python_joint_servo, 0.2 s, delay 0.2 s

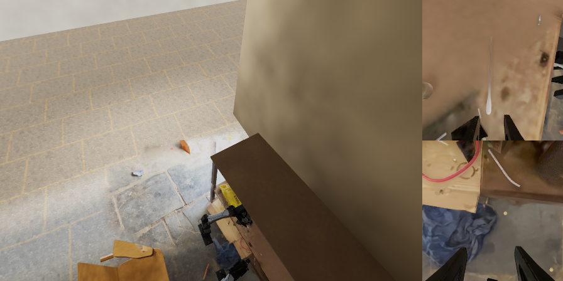R joints 14 44 22 -38 1 -1, 198 -173 113, 49 11 -86, 25 -97 2, 54. L joints -6 88 95 -65 37 41, 346 82 349, 35 -64 -68, -86 -51 4, 28. Camera -125 -211 2218, 24 55 -80, 92 -40 0
right.servo_j([0.245, 0.770, 0.390, -0.659, 0.018, -0.010])
right.gripper.move(0.054)
left.servo_j([-0.104, 1.544, 1.664, -1.140, 0.647, 0.721])
left.gripper.move(0.028)

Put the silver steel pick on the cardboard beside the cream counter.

right.servo_j([0.229, 0.789, 0.388, -0.659, -0.017, -0.030])
left.servo_j([-0.109, 1.553, 1.699, -1.140, 0.666, 0.734])
